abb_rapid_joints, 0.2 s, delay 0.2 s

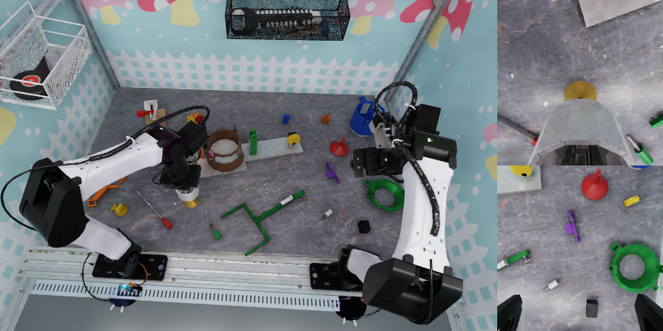R joints -16 61 70 -71 -12 -21, 238 -336 229, 49 7 -87, 14 -99 0, 93. L joints -35 82 61 -64 -3 -31, 213 165 100, 9 -1 -100, -7 -100 0, 10. Camera -198 -32 845, 56 2 -83, 5 -100 1
T_ROB_R: MoveAbsJ [-16.0,61.4,70.0,-71.2,-11.9,-21.2], vmax, fine, tool0;
T_ROB_R: g_MoveTo 92.6;
T_ROB_L: MoveAbsJ [-35.1,81.7,60.6,-63.7,-2.9,-31.2], vmax, fine, tool0;
T_ROB_L: g_MoveTo 10.4;

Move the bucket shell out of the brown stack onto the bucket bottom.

T_ROB_L: MoveAbsJ [-34.7,82.3,58.1,-60.5,-2.8,-31.1], vmax, fine, tool0;
T_ROB_L: g_MoveTo 3.9;
